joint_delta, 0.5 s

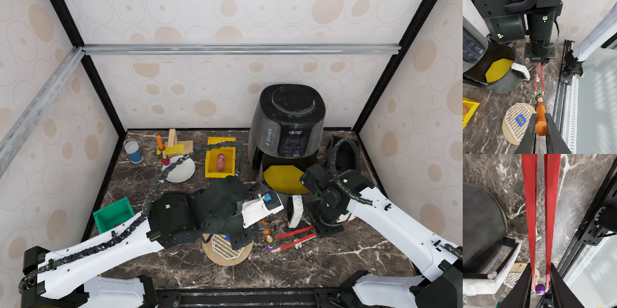R joints 31 73 64 -80 2 105, 173 -210 158, 1 -2 -100, -97 -25 -1, 25. L joints -68 70 77 -49 7 6, 122 -22 309, 19 -72 -66, -97 -25 0, 15. Camera -121 58 884, 63 -2 -78, -2 -100 1

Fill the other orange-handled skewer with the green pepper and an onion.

R500500500500500500489 L502509476517497499485
